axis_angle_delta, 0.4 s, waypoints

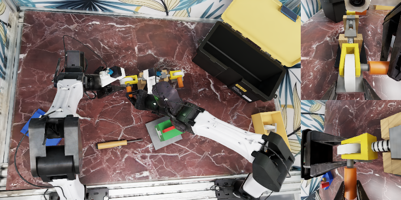R 356 127 101, 41 69 -60, 9 -69 -72, 17. L 410 161 81, 15 -88 -46, -99 -17 -1, 40. Camera 153 197 857, 23 -18 -96, -4 -98 17

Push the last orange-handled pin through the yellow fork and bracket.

right position: 1.2 0.2 0.1; rotation: 0.17 -0.41 0.90 0.9; gripper: 1.3
left position: 0.0 0.0 0.0; rotation: 0.84 -0.36 0.40 0.1; gripper: 0.0
